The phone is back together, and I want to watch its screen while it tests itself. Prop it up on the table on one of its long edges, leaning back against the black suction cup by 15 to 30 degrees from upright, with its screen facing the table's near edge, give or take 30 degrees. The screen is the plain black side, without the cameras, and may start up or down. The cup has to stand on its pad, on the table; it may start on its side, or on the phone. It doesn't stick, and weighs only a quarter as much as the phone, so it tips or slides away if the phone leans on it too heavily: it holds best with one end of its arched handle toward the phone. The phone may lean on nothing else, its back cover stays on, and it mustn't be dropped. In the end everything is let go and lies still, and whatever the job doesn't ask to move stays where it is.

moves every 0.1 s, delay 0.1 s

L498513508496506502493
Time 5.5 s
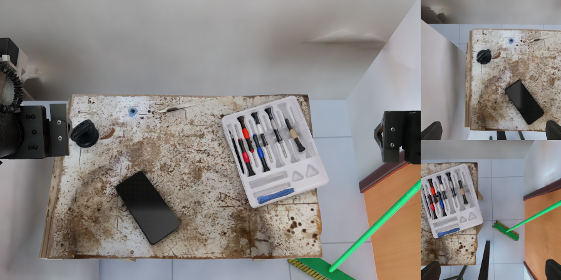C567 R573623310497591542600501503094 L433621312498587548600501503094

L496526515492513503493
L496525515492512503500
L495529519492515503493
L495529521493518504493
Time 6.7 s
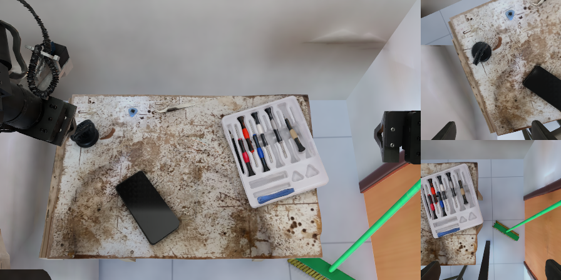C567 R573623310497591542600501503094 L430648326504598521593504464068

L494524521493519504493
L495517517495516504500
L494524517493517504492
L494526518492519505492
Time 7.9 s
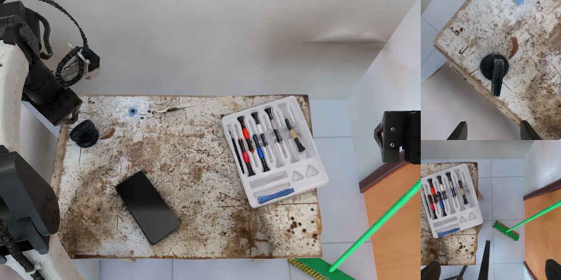C567 R573623310497591542600501503094 L425668340500600504574503433048

L503520497494505500500
L503520497494505500500
L503520497495504500500
L503519496495504500500
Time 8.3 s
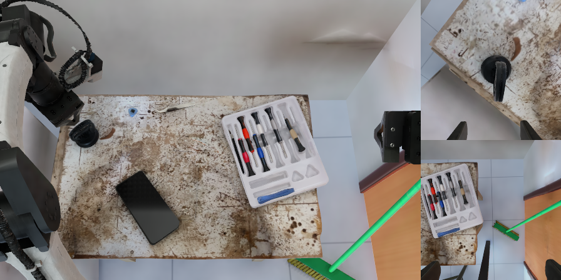C567 R573623310497591542600501503094 L425671340500600503572502431048

L503519496495504500500
L503515497495504500500
L503513496495503499500
L504511495495503499500
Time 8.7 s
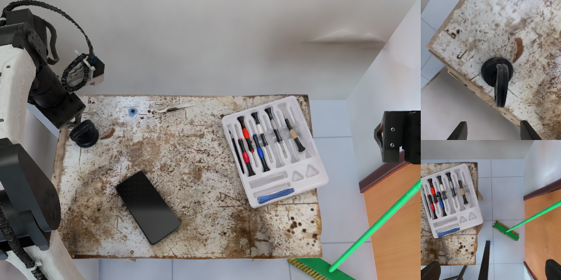C567 R573623310497591542600501503094 L425674341499600503572502430048

L504510495495503499500
L504509494495503499500
L504509494495503499500
L504508494496502499500
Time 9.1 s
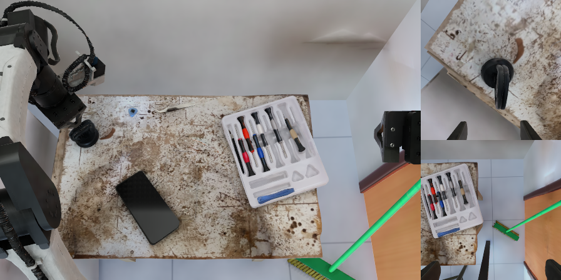C567 R573623310497591542600501503094 L425675341500600502571502429048

L503505494497501500500
L502502495
L500500497
L500499498
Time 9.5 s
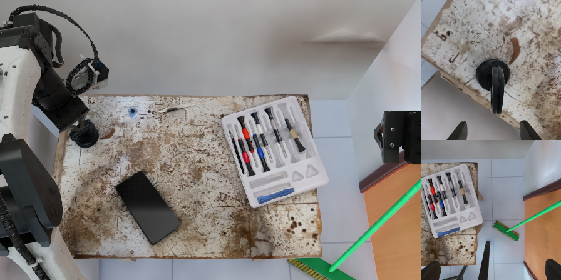C567 R573623310497591542600501503094 L426676340500600500570500429048

L500499498
L500499498
L500499498
L500499498
L500499498
L500499498
L500499498
L500499498
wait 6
L501508500
L502515501
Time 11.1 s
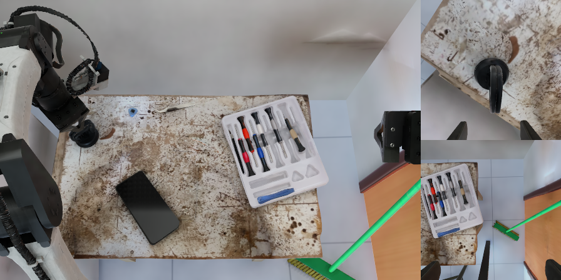C567 R573623310497591542600501503094 L426677339500600498570499429048

L502519503
L500512510504500500500
L500511514506500501500
L500511515506500501500
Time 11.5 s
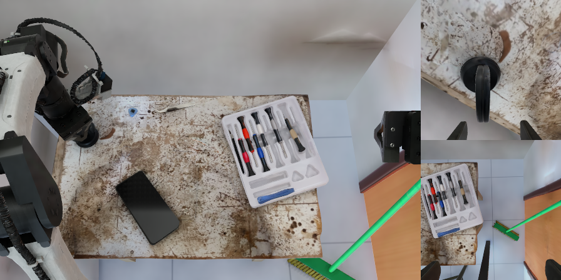C567 R573623310497591542600501503094 L426682336501600494570496429048

L500513513505500501500
L500512514505500501500
L500512514505500501500
L501513513505500501500
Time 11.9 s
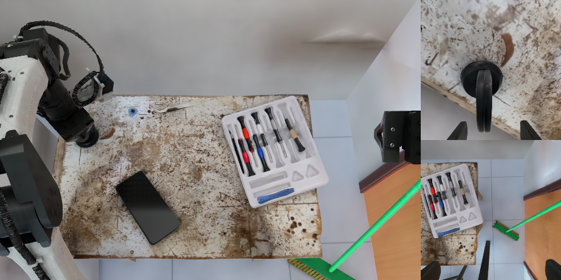C567 R573623310497591542600501503094 L427684336500600495570496428048

L501514512504500500500
L501511512504500500500
L500508513504500500500
L500507512504500500500
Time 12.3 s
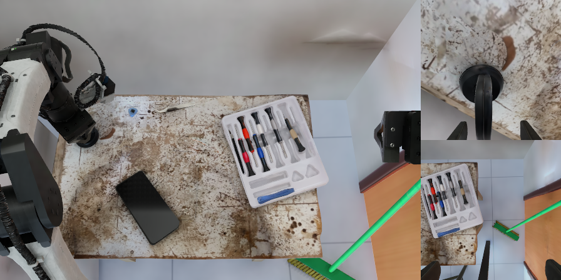C567 R573623310497591542600501503094 L427686337500600496570497428048

L500507511503500500500
L500507511503500500500
L500507511503500500500
L501506510503500500500
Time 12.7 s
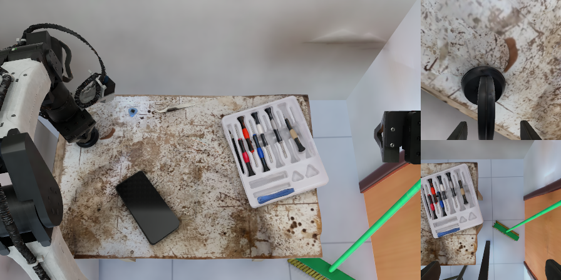C567 R573623310497591542600501503094 L427687338500600496570497428048

L501503508
L501500505
L501500502
L501500501
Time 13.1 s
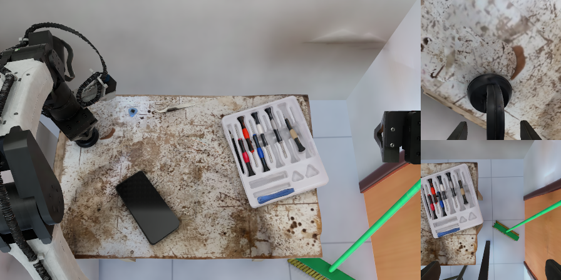C567 R573623310497591542600501503094 L427688340500600499569499428048

L501500500
hold
hold
L501500499500500500460
L501499499500500500460
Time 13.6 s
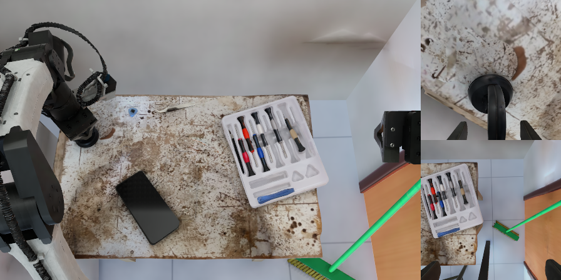C567 R573623310497591542600501503094 L427688340500600499569500428028

L501500499500500500472
L500500499500500500489
L500500499500500500489
L500499499500500500489
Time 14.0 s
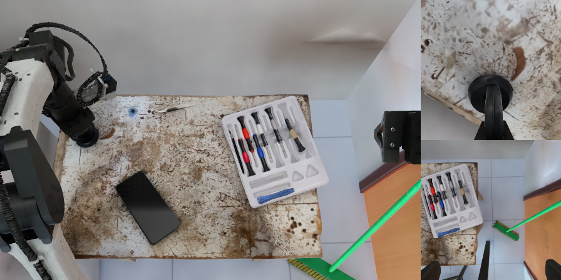C567 R573623310497591542600501503094 L427688340500600499569499428012

L504484499500497500490
L508469499500494500490
L523468497500488500490
L535470496500484500490
L539477491499483500490
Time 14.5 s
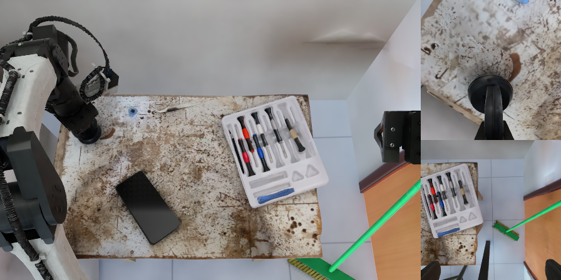C567 R573623310497591542600501503094 L432685341500600498574499433012

L540477490500480500490
L539477489501478500490
L536479488501477500490
L538481488501477500490
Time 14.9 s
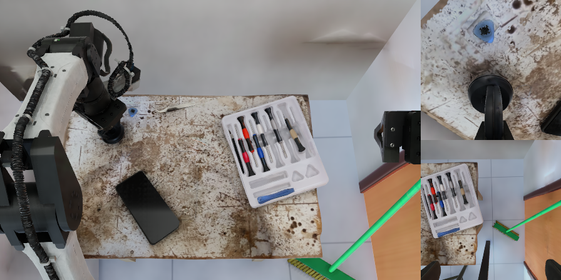C567 R573623310497591542600501503094 L446683340499600498583499445012

L540482488501476500490
L537482489501477500490
L534485490501478500490
L527488491501479500490
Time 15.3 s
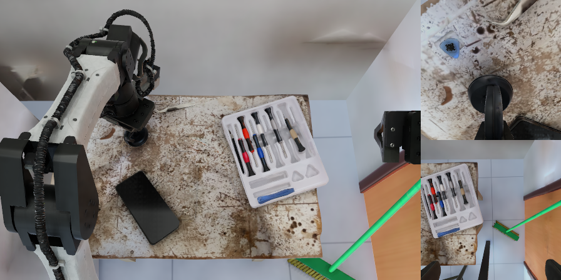C567 R573623310497591542600501503094 L459683339499600498592500461011

L522490492501481500490
L513490493501486500490
L506495496502489500490
L500498498502492499490
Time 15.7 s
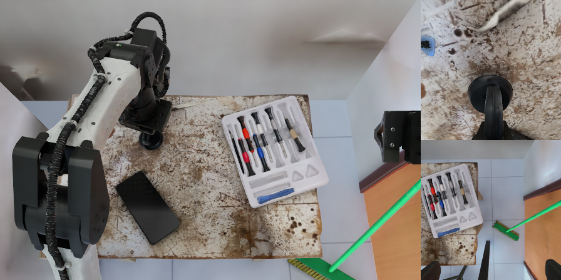C567 R573623310497591542600501503094 L465684337499600496596500473011

L499500500503494499490
L500499504504496499490
L501498505505496499490
L501498506504497499490
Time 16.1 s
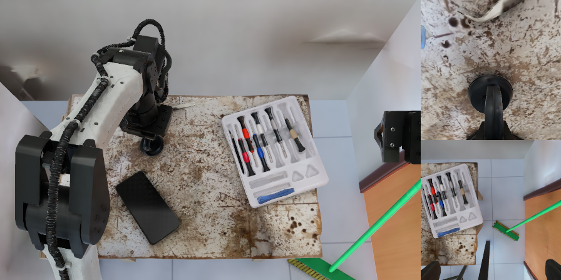C567 R573623310497591542600501503094 L464687335499600495597500477011

L501499505504497499490
L501500505504497499490
L501500505504498499490
L500500504503498499490
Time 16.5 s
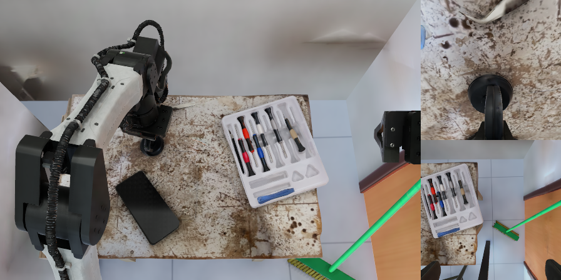C567 R573623310497591542600501503094 L464688335499600496598500479011

L500500504503498499490
L500500504503498499490
L500500504503498499490
L500499504503499500490
L501500504
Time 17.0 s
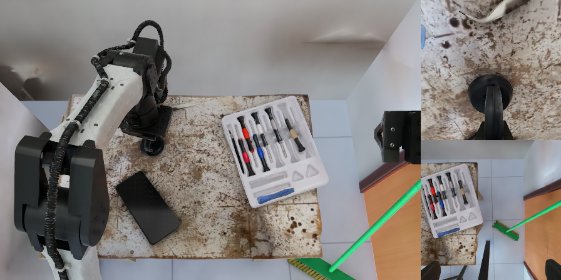C567 R573623310497591542600501503094 L464688335499600496598500479011

L500500504
R486506501498496503493 L500500504
R472512503496492505493 L500500504
R459517504494488507500 L500501504
R466515504495491507500 L500501504
R466515505495492509492 L500501504503499500533
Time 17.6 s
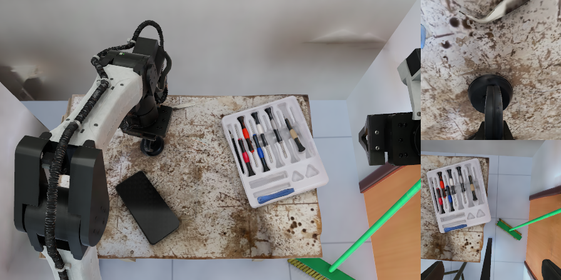C567 R565627310491592537599504513087 L464688335499600496598500479011

R463516506495491510492 L500501504503499500533
R454518507494488511500 L500500505503499500525
R463514507495491509500 L500496505
R463514506495491510492 L500485503
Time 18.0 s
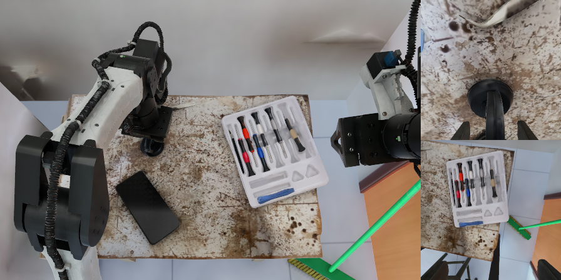C567 R554632311481594530597512523080 L464689336499600498598500480043

R461514506495491510492 L500475502
R453517506494488511500 L500465501
R462514505495491510500 L499466499
R462514505495491510493 L498469492498498500500
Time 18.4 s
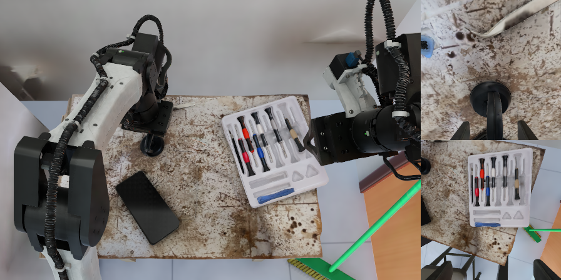C567 R543637313472593522593520532072 L465685339500600501598500480043

R460514504494490510493 L497471485497495500500
R452517505493488511500 L497468484498494500500
R461515503494490510500 L497470486499494500500
R462514503494491510492 L497475484500492500511
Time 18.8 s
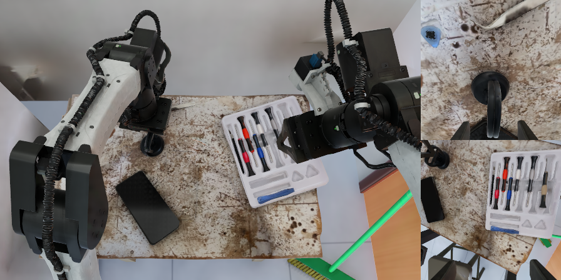C567 R532642314464592514587528540066 L464681336499600499599500484043

R460514503494490511492 L497481480500489500511
R452516503493487512500 L496486475499486500506
R460513502494490510500 L496489477499488500500
R460512502494490510492 L497491480500487500509
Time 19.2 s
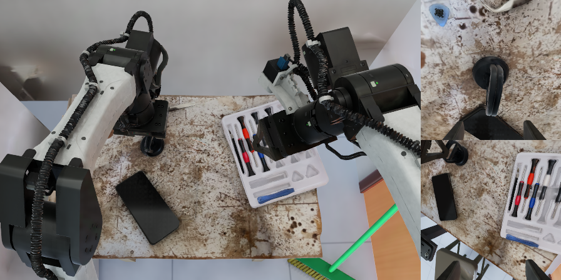C567 R521647315457590504581536547058 L463678331499600498600501495054

R458510502494489511492 L497493480500486500509
R452513503493487512500 L497494479501484500505
R460508504495489511500 L498492486502487500500
R460504504496489512493 L499492487503487500508
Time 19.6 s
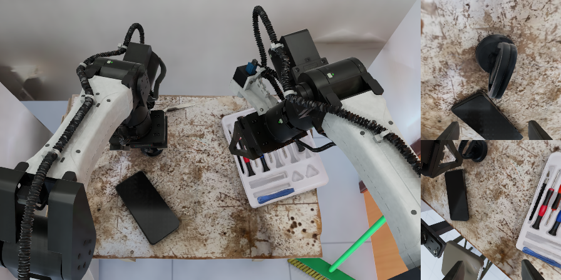C567 R510654316452587493574545551051 L462679324499600496600501509062

R457502504497487512493 L499493486503486499508
R450506505496485513500 L498494481502485500500
R459506502496487511500 L498493487503487500500
R474501499497491509500 L498493484503484500508
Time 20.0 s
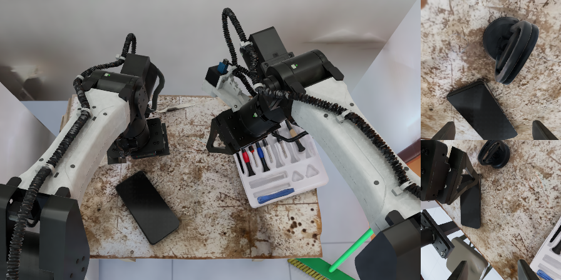C567 R498658318447583484564552556044 L461679319499600496598502522070

R486494498499495507500 L497495478503480500508
R490490499500496506500 L495496471502476500512
R491491499500497505500 L495496471503474500509
R492492499500497505500 L496499474503474500512
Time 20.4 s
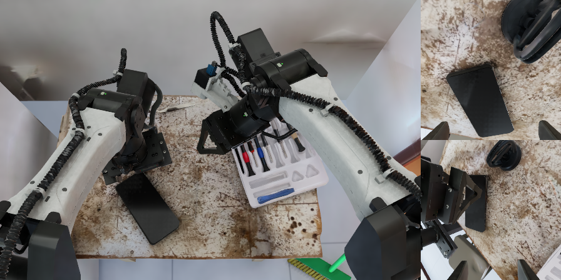C567 R497658318445582483562554557044 L460680310499600497591502541085

R493494498499497505500 L497503475503475500507
R494495498499497504500 L498502484502482500500
R496498498499498502500 L499506493502489500500
R498501498 L499510500503494499500
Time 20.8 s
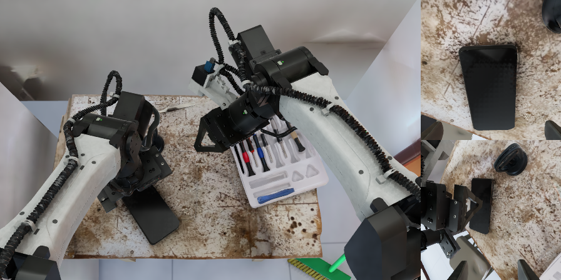C567 R495656318442579482559556558044 L459682303499600497582502558092

R499502498 L499513500502496499500
R500502498 L499512500
L500509502
L500508502
